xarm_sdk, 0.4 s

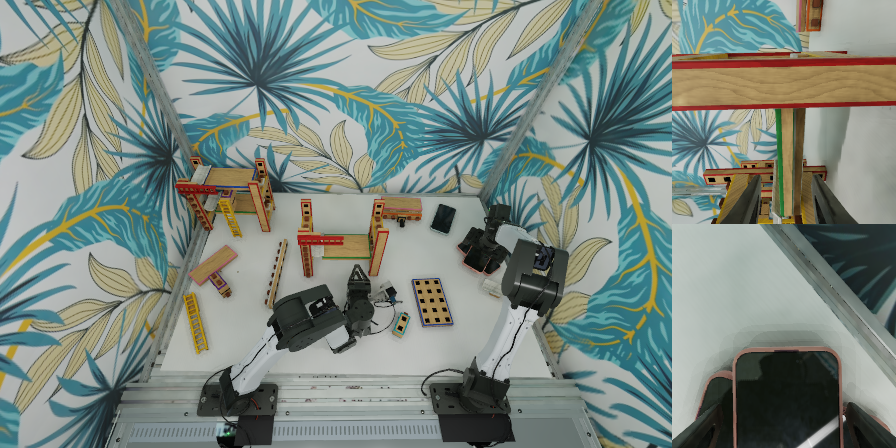R 465 -487 26, 34 -27 -90, -64 -77 -2, 92. L 338 -18 88, 100 0 -1, -1 1 -100, 37. Camera -114 65 896, 62 -2 -78, -1 -100 2
right.set_servo_cartesian([465.1, -486.6, 26.1, -179.0, -25.8, -40.0])
right.set_gripper_position(842)
left.set_servo_cartesian([337.8, -18.1, 88.3, -90.8, 0.8, -90.0])
left.set_gripper_position(337)

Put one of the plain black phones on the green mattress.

right.set_servo_cartesian([466.2, -488.0, 26.5, -179.1, -25.7, -39.6])
right.set_gripper_position(313)
left.set_servo_cartesian([337.9, -18.2, 88.3, -90.8, 0.8, -90.1])
left.set_gripper_position(346)
